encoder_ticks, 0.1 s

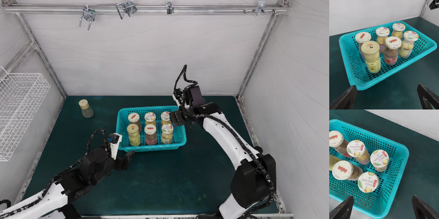R joints 21 92 84 -43 -5 -5, 401 -131 235, 56 30 -77, 46 -89 -1, 84. L joints -45 51 27 -2 -16 -9, 257 111 191, 81 -41 -42, -44 -90 3, 85. Camera -127 -50 895, 65 -2 -76, -1 -100 1
2282,3092,3005,1562,1994,1994,84,1538,2627,2361,2021,1865,1944,85

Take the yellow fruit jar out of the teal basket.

2321,3149,3082,1505,1997,1983,84,1511,2659,2307,2162,1946,1988,84
